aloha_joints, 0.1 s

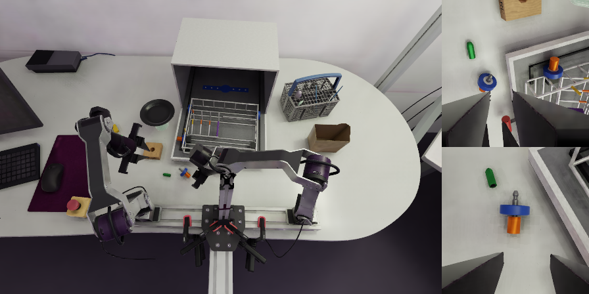R joints 70 103 63 -20 4 8, 161 98 86, 24 43 -87, 88 -48 1, 38. L joints 22 63 57 -83 27 -53, 179 277 194, 21 -40 -89, 92 -23 32, 21. Camera -188 14 920, 48 0 -88, 2 -100 1
[0.389, 1.094, 0.996, -1.442, 0.471, -0.917, 0.24, 1.227, 1.792, 1.097, -0.353, 0.077, 0.132, 0.43]

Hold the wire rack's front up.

[0.390, 1.094, 0.996, -1.442, 0.471, -0.917, 0.26, 1.255, 1.858, 1.137, -0.324, 0.096, 0.172, 0.42]
